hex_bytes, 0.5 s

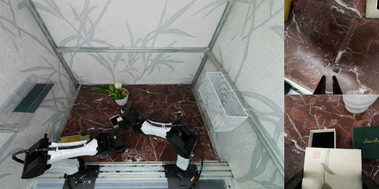R -119 812 410, -46 73 51, 84 17 52, 87. L -216 839 239, -17 93 32, 83 -4 56, 12. Camera 905, 0 77 63, 100 0 0

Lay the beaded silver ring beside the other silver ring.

7EC7E29717FD8088071D17C07C37C76CC843A4F70F
